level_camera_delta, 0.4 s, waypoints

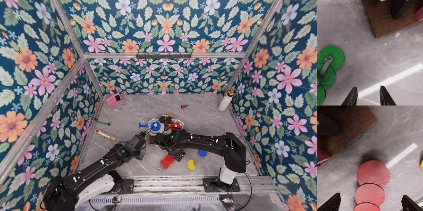R 95 805 286, 10 98 14, 74 2 -67, 80. L -112 800 297, 19 89 42, 91 0 -41, 31. Camera 883, 0 77 64, 100 0 0

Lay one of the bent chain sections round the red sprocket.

R503505499499500499501 L506490508504500498501
